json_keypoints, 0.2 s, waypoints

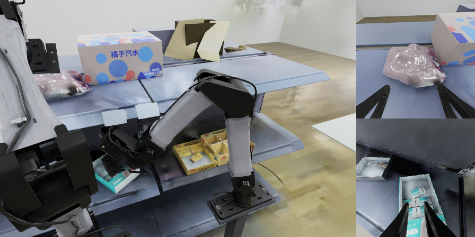R 259 136 94, 76 33 -56, 40 -92 1, 31. L 271 268 433, 85 0 -52, -2 -100 -2, 92. Camera -312 118 583, 79 -32 -52, -37 -93 0
{"right": {"points": [167.5, 96.5, 161.5, 248.6, 159.3, 94.1, 269.0, 112.4, 94.4]}, "left": {"points": [168.4, 268.7, 495.9, 269.6, 212.2, 431.9, 271.8, 324.1, 434.6]}}

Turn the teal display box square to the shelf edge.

{"right": {"points": [174.4, 126.2, 152.1, 247.5, 198.2, 84.6, 273.2, 152.9, 84.2]}, "left": {"points": [168.3, 268.7, 496.1, 269.6, 212.2, 432.2, 271.8, 324.1, 434.8]}}
